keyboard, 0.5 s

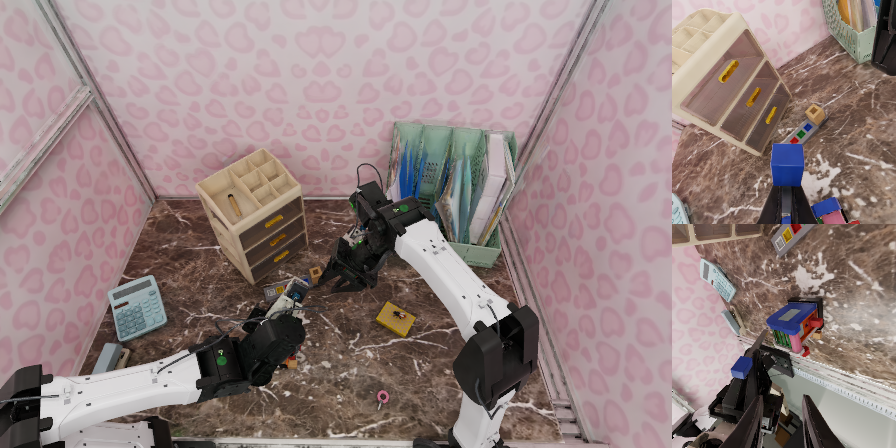R -20 661 385, -64 76 -12, 76 60 -25, 33. L -118 702 364, 10 43 89, 85 43 -31, 9. Camera 912, -1 77 63, 100 1 0

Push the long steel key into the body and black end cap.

L> d32 f22 w6 i11 e7 j5 x9
